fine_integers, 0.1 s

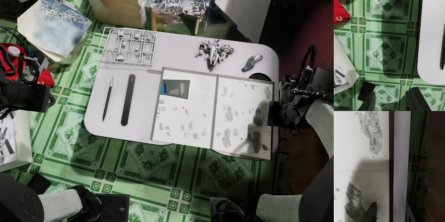R 278 -317 16, 19 -2 -98, -13 -99 0, 37. L 279 350 119, 24 -3 -97, -12 -99 0, 38. Camera 57 -1 716, 32 2 -95, 3 -100 -1
27767,-31714,1556,31089,-2014,2943,3723,27906,35022,11903,30954,-1910,3880,3762

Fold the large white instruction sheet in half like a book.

27780,-31690,1260,31099,-2009,2945,0,27917,35003,11912,30943,-1913,3891,3898
